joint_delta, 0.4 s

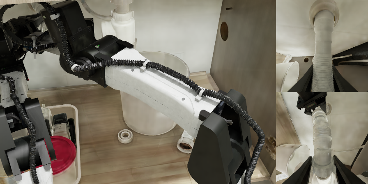R joints 42 114 119 -26 43 -73, 485 113 409, 96 -5 -26, 26 -5 96, 52. L joints 15 144 130 32 55 -111, 661 208 364, 75 -64 18, -6 20 98, 41. Camera -162 88 772, 74 -13 -65, -17 -98 0

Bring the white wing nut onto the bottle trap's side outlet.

R500499503486506492462 L515490501472477487459
